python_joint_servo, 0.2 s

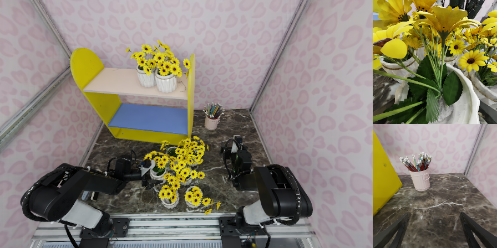R joints -2 90 14 63 0 0, 374 -314 112, 97 -2 -25, -2 -100 -1, 94. L joints -19 93 15 43 55 24, 224 80 72, 17 -93 -32, -97 -22 10, 89. Camera -44 -56 799, 64 -1 -77, -1 -100 0
right.servo_j([-0.030, 1.574, 0.241, 1.096, -0.003, 0.008])
right.gripper.move(0.094)
left.servo_j([-0.340, 1.626, 0.266, 0.755, 0.961, 0.420])
left.gripper.move(0.089)

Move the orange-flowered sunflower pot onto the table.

left.servo_j([-0.347, 1.847, 0.258, 1.136, 0.988, 0.444])
left.gripper.move(0.048)
